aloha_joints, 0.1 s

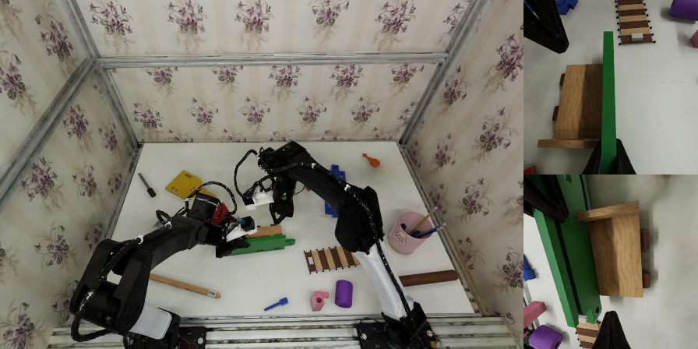R joints 37 139 134 -93 -17 -50, 312 0 98, -28 14 -95, 96 -3 -29, 0. L joints -19 84 40 -18 42 55, 250 100 73, 11 -74 -67, -99 -11 -4, 11. Camera -149 59 875, 64 -2 -77, -2 -100 0
[-0.334, 1.472, 0.698, -0.315, 0.728, 0.958, 0.11, 0.639, 2.432, 2.330, -1.625, -0.301, -0.881, 0.00]

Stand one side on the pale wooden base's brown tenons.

[-0.335, 1.477, 0.701, -0.342, 0.725, 0.963, 0.00, 0.639, 2.438, 2.334, -1.645, -0.302, -0.885, 0.00]
